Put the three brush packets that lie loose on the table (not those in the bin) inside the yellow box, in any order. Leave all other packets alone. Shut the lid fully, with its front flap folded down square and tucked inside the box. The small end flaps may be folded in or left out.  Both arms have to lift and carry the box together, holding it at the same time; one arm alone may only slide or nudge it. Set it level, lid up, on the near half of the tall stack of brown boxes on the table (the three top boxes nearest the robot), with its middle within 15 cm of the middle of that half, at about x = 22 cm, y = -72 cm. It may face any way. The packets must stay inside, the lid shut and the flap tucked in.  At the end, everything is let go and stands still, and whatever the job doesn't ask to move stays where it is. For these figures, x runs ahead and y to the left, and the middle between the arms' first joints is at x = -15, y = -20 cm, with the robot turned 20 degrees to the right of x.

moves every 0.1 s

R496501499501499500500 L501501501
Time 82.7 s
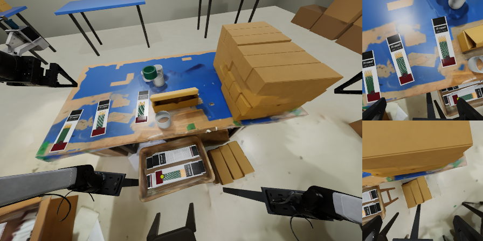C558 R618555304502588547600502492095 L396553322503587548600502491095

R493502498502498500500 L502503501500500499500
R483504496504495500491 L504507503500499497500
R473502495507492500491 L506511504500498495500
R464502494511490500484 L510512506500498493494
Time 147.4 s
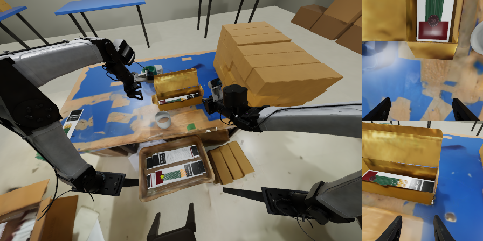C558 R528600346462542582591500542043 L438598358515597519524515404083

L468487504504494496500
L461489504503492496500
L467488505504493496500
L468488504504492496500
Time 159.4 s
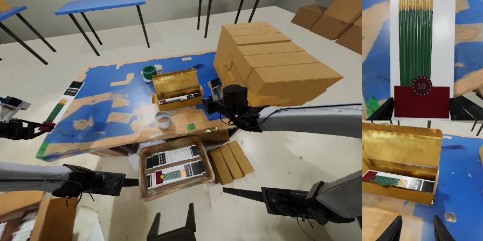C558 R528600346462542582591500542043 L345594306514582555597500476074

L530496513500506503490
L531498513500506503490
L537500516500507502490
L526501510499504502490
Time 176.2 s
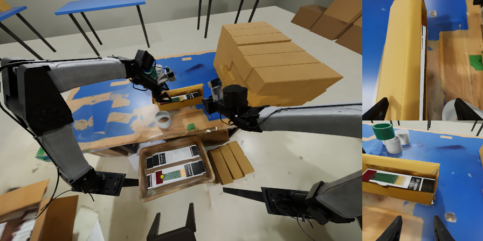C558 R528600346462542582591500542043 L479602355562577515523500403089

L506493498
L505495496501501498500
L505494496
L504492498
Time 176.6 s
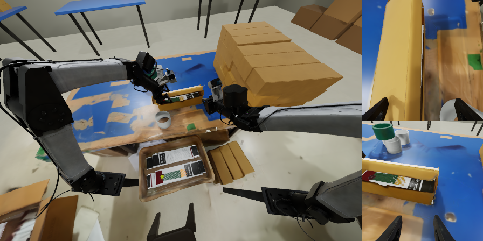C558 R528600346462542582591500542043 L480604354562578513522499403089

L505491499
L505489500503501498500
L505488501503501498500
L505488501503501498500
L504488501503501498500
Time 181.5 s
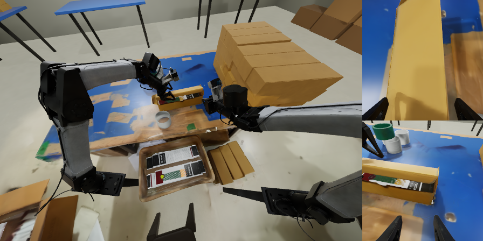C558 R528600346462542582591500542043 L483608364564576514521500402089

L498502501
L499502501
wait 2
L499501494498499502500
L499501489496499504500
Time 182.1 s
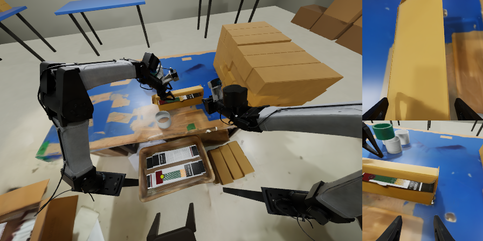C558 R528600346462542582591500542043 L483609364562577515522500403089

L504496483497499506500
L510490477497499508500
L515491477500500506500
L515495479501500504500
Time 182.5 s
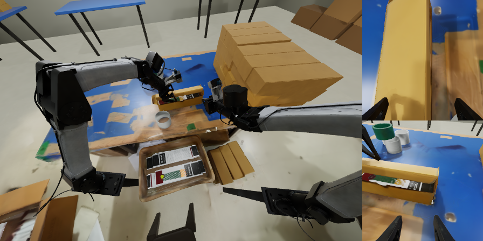C558 R528600346462542582591500542043 L486607358558580513522500402089

L509505485
L505513489501499501500
L503517492
L503516493
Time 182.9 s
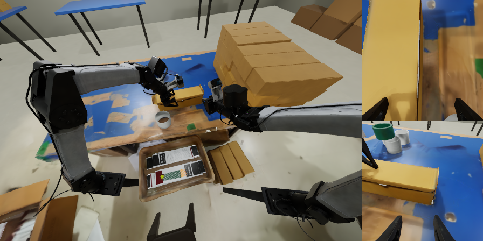C558 R528600346462542582591500542043 L487612354556582513523500403089

L504512496501500499500
L505508498501501499500
L502506496499501500500
L500504493497501501500
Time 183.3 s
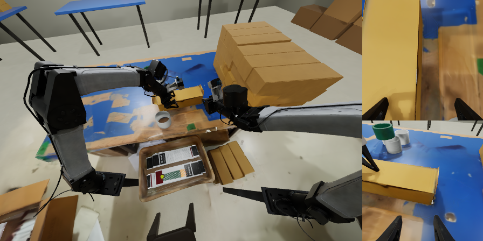C558 R528600346462542582591500542043 L487613353557581514523501403089

L500492492496501502500
L500480491496500501500
R501501505500502504500 L497469494494497498500
R502502509500504508500 L495461498493494495500
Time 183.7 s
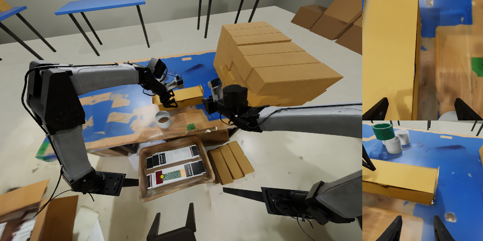C558 R528600346462542582591501541043 L486609352556582512525498403089

R503504516499506515500 L491468500489490491495
R505507522498509519500 L486480501485487489495
R508511525497510522500 L481491502482485488492
R507509526498511523500 L480497501481484488495
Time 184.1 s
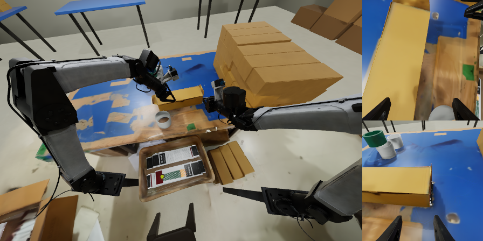C558 R531605351464540584593515533043 L482603354561578512537485408082

R505507525498510522500 L481499497480484488493
R504506524499509520500 L484495497481484487495
R503503518499507515500 L484492499482484486493
R502502514500505512500 L484491501482484486495
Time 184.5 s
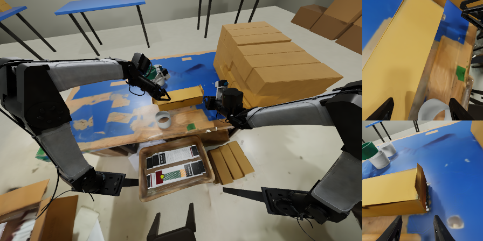C558 R534610356466537586592530523043 L474604354566575509551465421074

R499499509501503508500 L483492502482484486493
R498497507501502505500 L483493501482484486495
R498497505501501504500 L483493500482484486493
R498497505501501503500 L483492500482484486495
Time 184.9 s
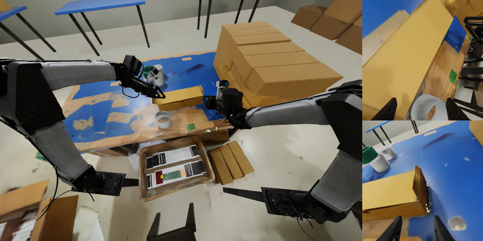C558 R534610357466536587592534521043 L467604354572569509559447440066

R498497505 L484491502483484486493
R499497505 L483492502483484486495
R499498504 L483493502483484486492
L483493502483484486494
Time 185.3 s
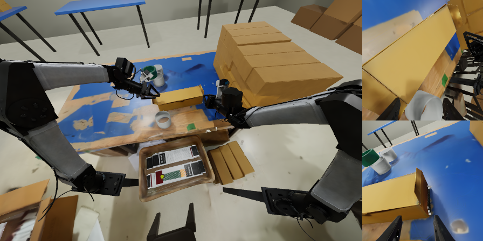C558 R533609358466535587591536521043 L460603355576563512562432462057

L483492502483484486493
L482492502483484486495
L482491503483484486493
L482492503483484486495
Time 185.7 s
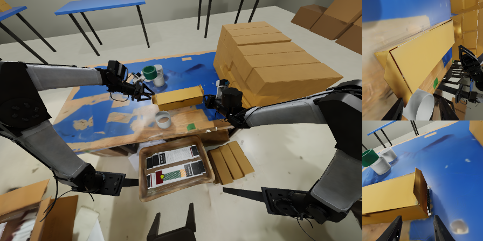C558 R533609358466535587591536521043 L453603356580558516560421487048

L482493503484485486493
L482495502486486487495
L488495501490491490500
L493498500494495493500
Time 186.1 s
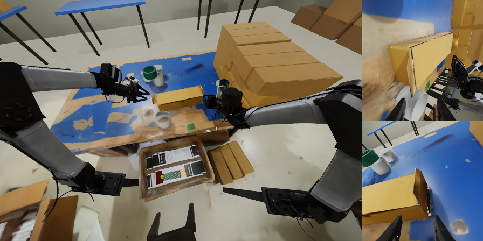C558 R533609358466535587591536521043 L447603356582553520553416507043

L497501499496498495500
L497504498497499496500
L495506498497499496500
L495507499498499496500
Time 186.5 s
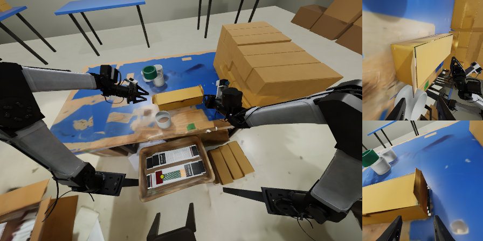C558 R533609358466535587591536521043 L446604356582553521552415510043

L496507499498500497500
L497508498
L497508498500501498500
L498508497
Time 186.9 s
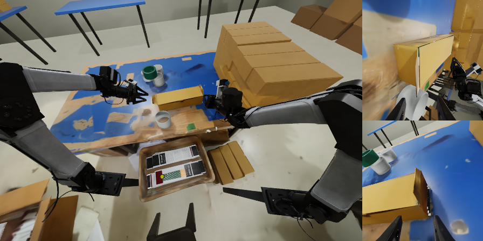C558 R533609358466535587591536521043 L445606356582553522551415511043

L498507498
L499504499
L499503500
L499503500
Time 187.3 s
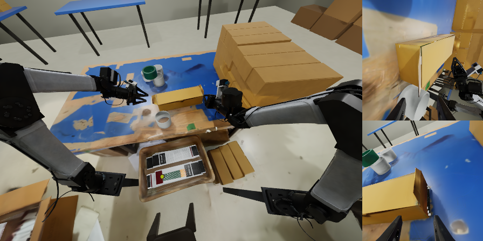C558 R533609358466535587591536521043 L445606355582552522551415511043

L499503499
L500504499
L500504499
L501505499
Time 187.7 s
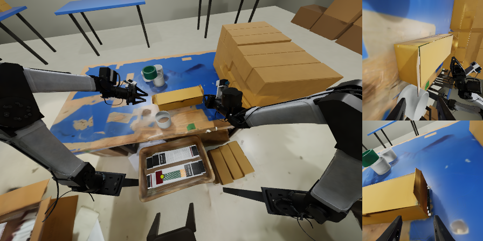C558 R533609358466535587591536521043 L445606355583551521550414510043

L500505499
L500504499
L500502500
hold
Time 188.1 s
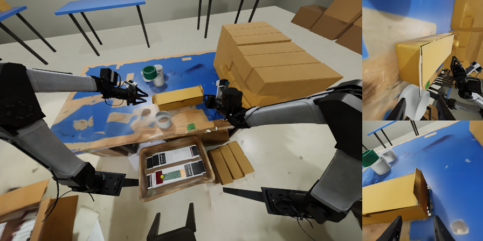C558 R533609358466535587591536521043 L445607355584551521550414510043

hold
R500503501499500499500 L502502501
R499506503 L505503501498499501500
R498508508498499498500 L508505503499499502500
R498511512497499497500 L512506505
R497511515497499497500 L514507507500499503500
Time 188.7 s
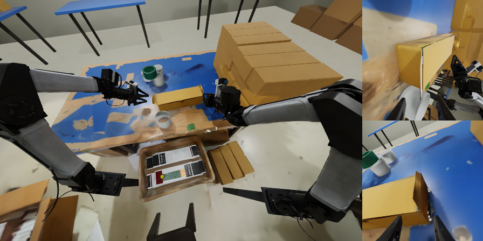C558 R532609362466534588591536521043 L446608356584551521550414511043

R496511516497499497500 L515507508500499504500
R496513515497499496500 L514506510501499504500
R496514515497499496500 L513504512501498504500
R496514515497499496500 L513503513502498504500
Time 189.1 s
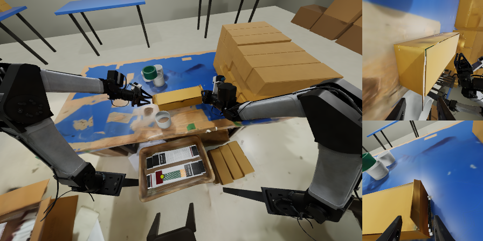C558 R531610368467534588591536521043 L450612356583553519551415512043

R496513516497499496500 L514502514502498504500
R496512515498499497500 L514502513502498504500
R497512513498499497500 L513502512502498503500
R498511508497499497500 L510501510502498503500
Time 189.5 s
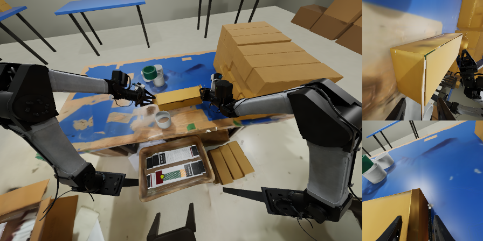C558 R529611374467534588591536520043 L454614357582554518553416512043

R499511505497499497500 L507499510502498503500
R499509501498499497500 L505497509502498502492
R500508500498499497500 L504496509502498502492
R500507499498499498483 L502498506501499502483
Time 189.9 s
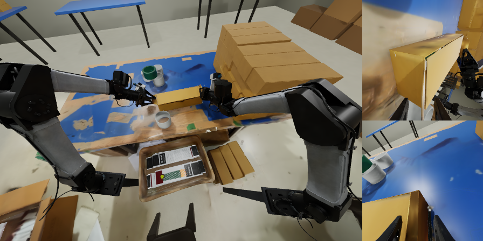C558 R529611375467534588591536520039 L454614358582554519553416512033

R499503500499499499483 L500500504501499502487
R499503500499499499476 L500500504501499502481
R500503500499499499484 L500499504501499502487
R500505499499499499492 L501499504501499502493
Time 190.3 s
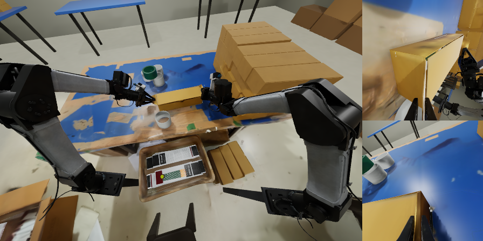C558 R529611375466533588591537521011 L454614358582554519553416512011

R501505499 L502499503
R501505499 L502499503
R501505499 L502499503
R500505499499500498495 L500499504501499501495
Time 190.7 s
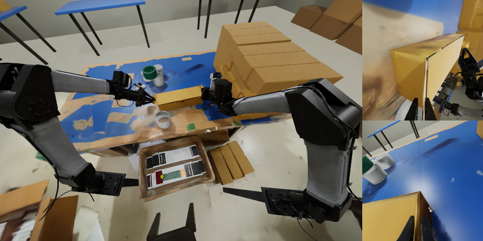C558 R529611375466533588591537521009 L454614358582554519553416512009

R500505499499500499495 L500499504501499501495
R500505499 L500499503
R500505499 L499502502
R500504499 L499502502
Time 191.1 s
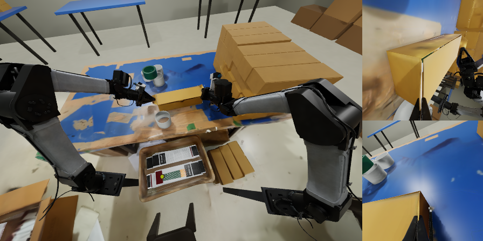C558 R529611375466533588591537521003 L455613358582553519552415511003

R500504499 L499502502
R500504499499500499496 L499502501500499502496
R500504499 L499502501
R500504499 L499502501
R500504499 L499502501
R500504499 L499502501
R501499498499500498499 L500495500
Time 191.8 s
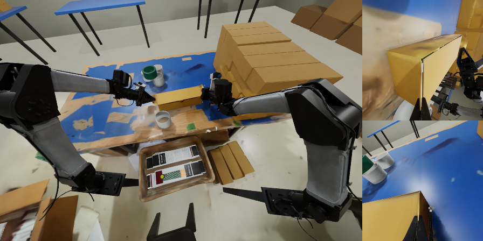C558 R529611375466533588591536521002 L455613358582554519553416512002

R501494497499499497499 L502489500499499502499
R502487497498500497499 L502481499
R502480496497500497499 L501473497
R502470497498500499499 L500465498
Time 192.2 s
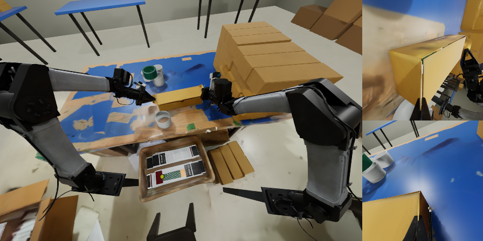C558 R529611376466535587591534522002 L455613358579559519557419514002

R502460497 L499457499502501497499
R502458498501501502499 L499458501503501495499
R501456500503501503499 L498461503506502494499
R501459501504501504499 L498466504507502494500
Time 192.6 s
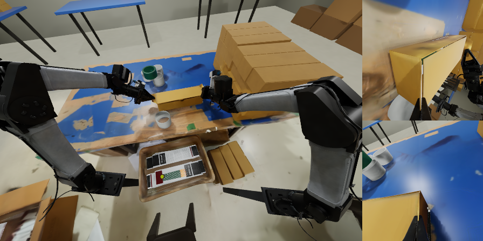C558 R529609375467539586592533521002 L455609357578561516558421518002

R501461501504501504499 L499469505507502494499
R500461501505501505499 L499470506508502494500
R501460502505501505499 L499470506509502494499
R501460502505501505499 L499470507509502494500
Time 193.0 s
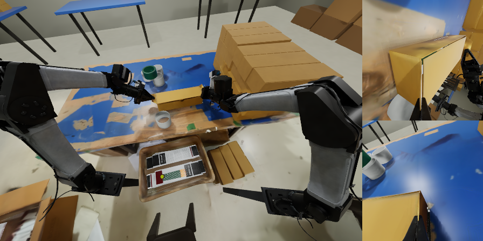C558 R529609374467540585592533521002 L455609356578561516558421519002

R501459502506501505499 L499470507509502494499
R501462502505501505499 L499472507509502494500
R500471502505501504499 L499479506507501495500
R500484502503500502499 L500489504505501497499
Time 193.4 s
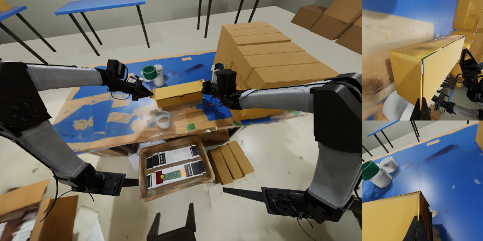C558 R529599375466535587591536521002 L455602358580557519555418513002

R501498501 L501498502
R501504500 L501502501
R501505500 L501503501
R501505500 L501503501
R501504500 L501503500
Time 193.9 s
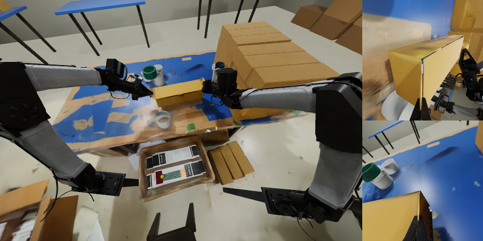C558 R529598375466534588591536521002 L455601358581556520554417512002

R501505500 L501503500
R500505500 L501503500
R500505499 L501504499
R500506499 L500504499
R500505499 L500504499
R498503498497500501499 L498500497498500500499
R497500496496499503499 L496496494497499501500
R493489494494498506499 L492485490495498501499
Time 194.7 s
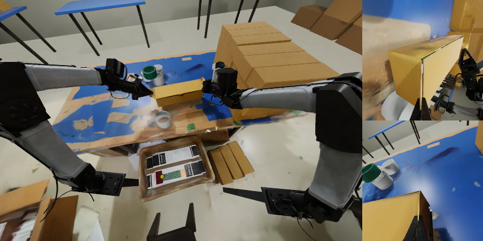C558 R529598375466534587590537521002 L455601358581555520554417512002

R489478491493497509499 L488474486495496501500
R484458489493496512499 L485455481495495501500
R481438488494496515499 L483439479497495501500
R479424488495495517499 L482430478498494502500
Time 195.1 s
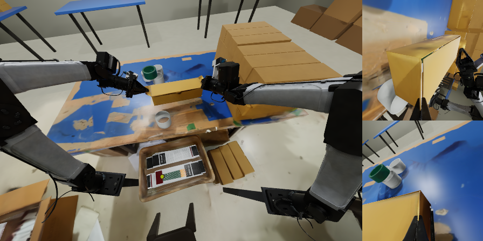C558 R525590373459536584586547522002 L451589354580556521554417516002

R480422486495495518499 L483430478498494502500
R489431485494495516499 L491437475497494501500
R496439483493496514499 L499443472496494501499
R507451478492495510499 L511448471497493500499
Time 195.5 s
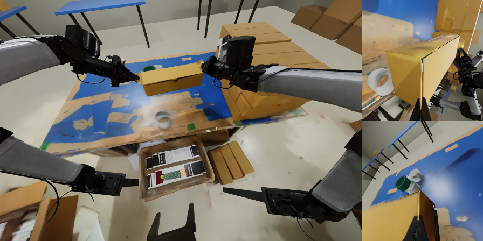C558 R523569371451530582577559524002 L449568349580554526552416515002

R514457474493495507499 L520448473499492498499
R522460472495495504499 L527457473499492498499
R524465471496495502499 L530464474499492497499
R522475474496495501499 L527472478499492497499
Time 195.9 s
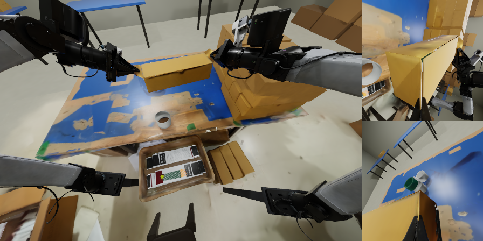C558 R531555365447529580573563526002 L457555340580552530549415516002

R524478472495495500499 L531470477499492496499
R527477469495495500499 L534467474500491496499
R532471467496494500499 L541462472501492494499
R534465466497494501499 L543457473503492493499
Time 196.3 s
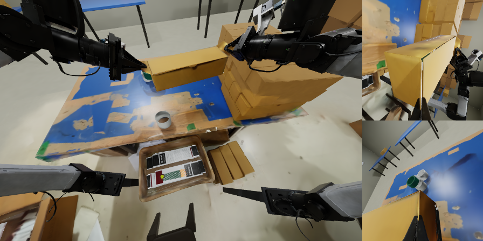C558 R542546358444530577573563528002 L469546331581549533546413518002

R533469473498494501499 L544463483504493493499
R531477479499494501499 L544471491503493493499
R524483484499494501499 L539480498502494494499
R525488489499495501499 L541487503501495494499
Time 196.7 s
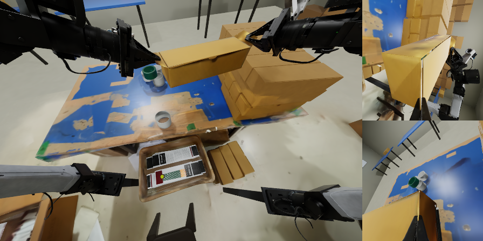C558 R555539355443530576572563530002 L483538325583544536541410516002

R529488492499495501499 L544492506502497494499
R529486493500496501499 L545492507502497494499
R529489495500495501499 L546491507503497494500
R530491498500496502499 L546489507504497493499
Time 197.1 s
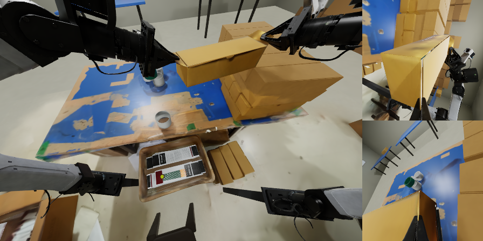C558 R569539356443531576572563529002 L497539326584541536538409516002

R531494500500496502499 L546489506504498493500
R516495499499496502499 L532490505503498494499
R517496500499496501499 L533492505503498495500
R521497503499496501499 L535494505503498495499
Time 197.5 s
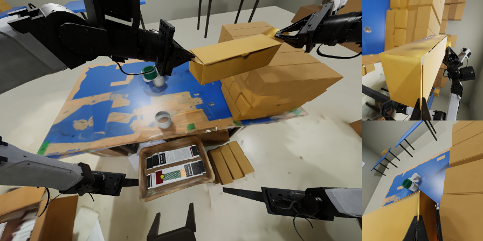C558 R580538356443530577572563528002 L507538328586537536534407514002

R526498504499496501499 L540493506503497494500
R529501504498496502499 L544498506502498495499
R530502505498496502499 L544500505501498495499
R521502504498496502499 L535498504501498496500
